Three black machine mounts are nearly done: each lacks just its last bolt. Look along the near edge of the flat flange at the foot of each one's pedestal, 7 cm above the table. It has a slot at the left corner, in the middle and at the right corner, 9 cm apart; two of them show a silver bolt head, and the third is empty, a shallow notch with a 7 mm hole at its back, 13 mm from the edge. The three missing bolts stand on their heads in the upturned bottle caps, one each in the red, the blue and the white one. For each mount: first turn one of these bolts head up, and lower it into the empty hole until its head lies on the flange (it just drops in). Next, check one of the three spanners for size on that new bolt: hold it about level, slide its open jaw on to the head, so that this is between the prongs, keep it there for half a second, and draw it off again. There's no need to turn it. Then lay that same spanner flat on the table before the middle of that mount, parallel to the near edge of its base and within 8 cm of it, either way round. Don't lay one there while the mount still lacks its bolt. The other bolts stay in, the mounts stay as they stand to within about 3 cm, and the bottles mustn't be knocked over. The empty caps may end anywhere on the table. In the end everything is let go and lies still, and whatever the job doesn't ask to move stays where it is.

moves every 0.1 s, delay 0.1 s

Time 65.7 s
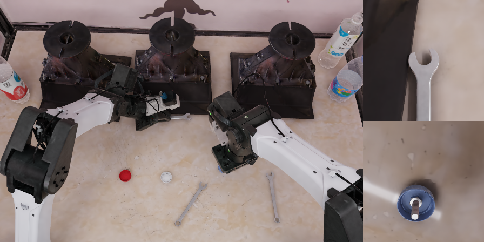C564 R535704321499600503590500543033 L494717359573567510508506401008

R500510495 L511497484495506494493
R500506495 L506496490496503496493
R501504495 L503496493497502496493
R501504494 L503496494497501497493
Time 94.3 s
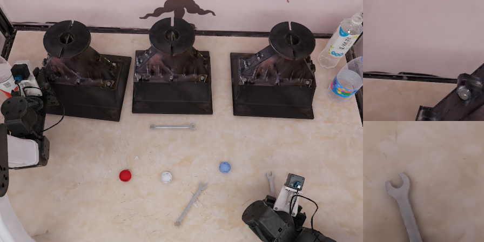C564 R565712301520568570595503470038 L407690381492507599600500508009

R496513509504497500500 L499510501
R498511506503498500500 L500502501
R499511503501498500500 L500498501
R503512500500498498500 L500498501
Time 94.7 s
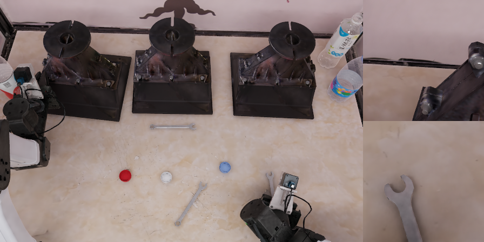C564 R565716304521566572596502471038 L407694382492511599600500508009

R503509499 L500498501
R502507498
R501504499
R502505498
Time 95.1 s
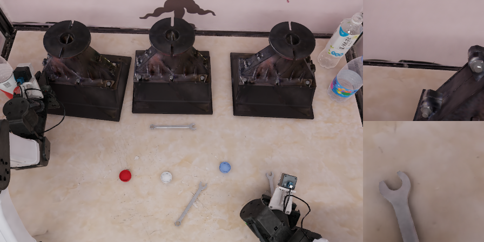C564 R565718304521566572596500472038 L406694382492510599600500508009

R503505497
R503505497
R502504498
R502504498
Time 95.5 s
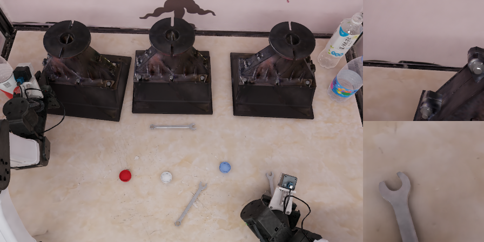C564 R566718304521565573596500472038 L407693382492510599600500508009

R501504497
R501504497
R501504497
R500504497
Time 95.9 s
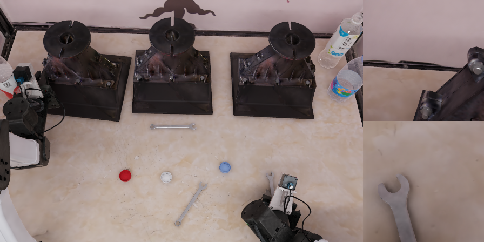C564 R566718304521564573596500472038 L407693382492510599600500508009

R500504497
R500504497
R500503497
R500503498498500501477 L500504500500500501492
R500503498498500501477 L500508501501500502492
R500503497498500500483 L500510501
R500503498498500500494 L500508500500500501492
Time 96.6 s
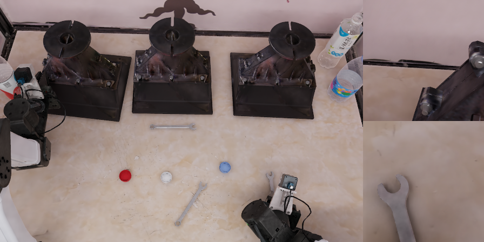C564 R566718304521564574596500472016 L406695382492509599600500508009

R500502498498500500492 L500506500
R500502499499500501495 L499507500
R499502499499500501511 L499507500
R499501499499500501511 L499508500
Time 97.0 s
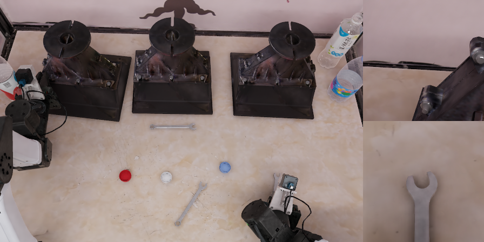C564 R566718304521564574596500472010 L406695383492508599600500508009

R499501499499500500508 L498509500
R501501498 L498509500
R502501498 L498508500
R502501498 L498509500
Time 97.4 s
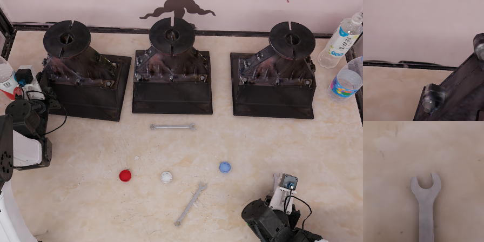C564 R565718304520564574596502472019 L406696383492507599600500508009

R502501498 L497510500
R502501499 L497511500497500501492
R502501498 L500512500496499500492
R502501498 L503513501496499500492
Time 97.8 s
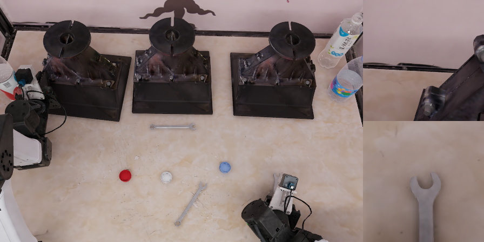C564 R565718304520564574596502472019 L406696384493506600600500507009

R502501498 L503513502496499500492
R502501498 L503514503496499500492
R502501498 L501514502495499500492
R502501498 L500512502496498499492
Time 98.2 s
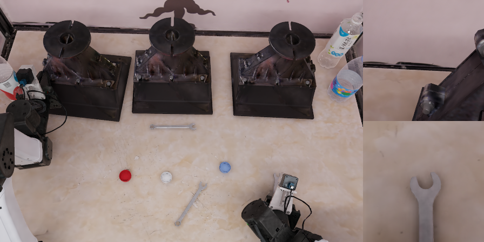C564 R565718304520564574596502471019 L406698384493507600600500507009

R502501498 L500507501497498500492
R502501498 L500506500497498500492
R502501498 L500506500497498500492
R502501498 L500506500497498499492
R502501498 L500506500497498499492
R502501499 L500506500497498500492
R502501498 L500506500497498500492
R502501498 L500506500497498500492
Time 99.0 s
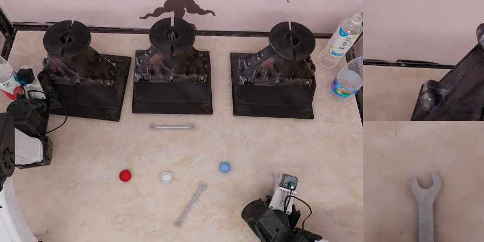C564 R565718304520564574596502471019 L406698385493507600600500507009

R502501498 L500506500497499499492
R502501498 L500506499
R502501498 L500506499
R502501499 L500506499
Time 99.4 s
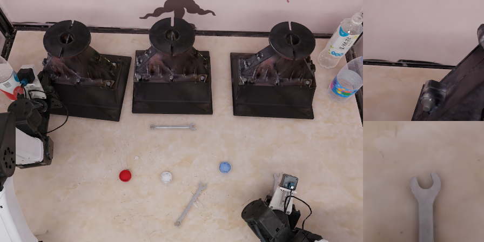C564 R565718304520564574596502471019 L406698385492507599600500508009

R502501498499500498481 L500506499497500500514
R502501498499500499481 L500506499497500500512
R500501499499499500493 L500506499497500500510
R500501499499499500493 L503506499497502499500
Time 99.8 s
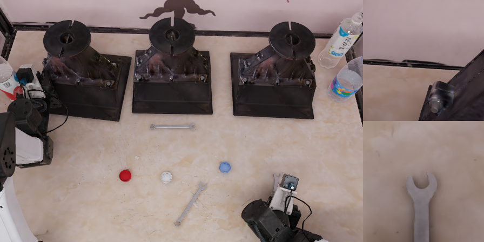C564 R566718304521564574596501471008 L405698385490507599600500510020

R500502499499499499493 L504506499497502499500
R500502499 L503506499497502499500
L504503493
L505500488498502500500
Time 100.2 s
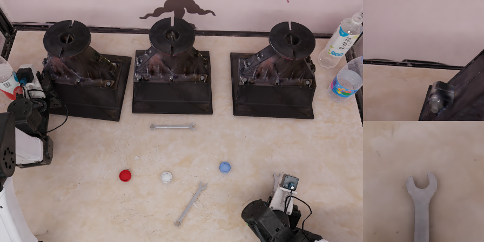C564 R566718304521564574596501471008 L405698385490508599600500510020

L506500476497502500500
L508498467496502500500
L521498454491504500500
L533498447486506502500
